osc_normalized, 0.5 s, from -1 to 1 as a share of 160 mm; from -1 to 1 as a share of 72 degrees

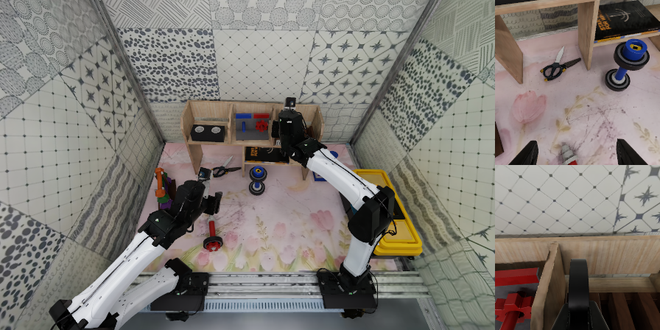R 512 -81 368, 96 -5 -27, -6 -100 -2, 16. L 253 196 251, 79 -23 -57, -29 -96 -1, 68. Camera -122 72 881, 62 -1 -78, 0 -100 1

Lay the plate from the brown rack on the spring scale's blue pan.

[0.003, 0.000, -0.011, -0.003, 0.002, 0.007, 1.00, 0.000, 0.000, 0.000, 0.000, 0.000, 0.000, -0.51]
